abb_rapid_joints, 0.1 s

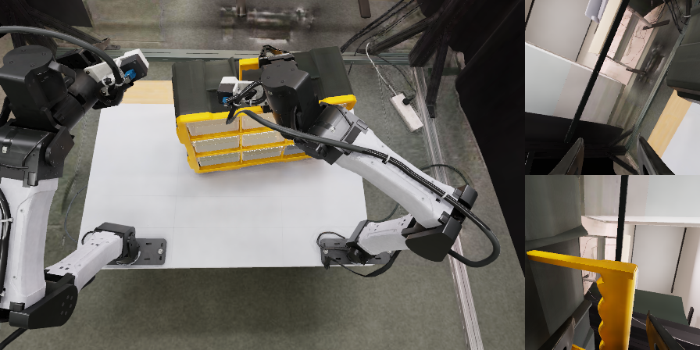R joints 53 81 87 -30 38 -74, 323 -43 374, 92 22 -32, 31 7 95, 60. L joints -9 57 82 -43 7 63, 296 242 420, 91 -27 -30, -39 -40 -83, 44. Camera -127 1 934, 35 -5 -93, -1 -100 5
T_ROB_R: MoveAbsJ [53.5,81.0,86.5,-29.6,38.1,-74.4], vmax, fine, tool0;
T_ROB_R: g_MoveTo 60.0;
T_ROB_L: MoveAbsJ [-9.2,57.3,82.2,-43.3,7.2,62.7], vmax, fine, tool0;
T_ROB_L: g_MoveTo 44.3;

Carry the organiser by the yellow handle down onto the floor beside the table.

T_ROB_R: MoveAbsJ [51.2,83.8,87.2,-26.0,35.0,-76.1], vmax, fine, tool0;
T_ROB_R: g_MoveTo 59.9;
T_ROB_L: MoveAbsJ [-1.8,55.1,87.5,-47.3,8.6,58.1], vmax, fine, tool0;
T_ROB_L: g_MoveTo 44.5;
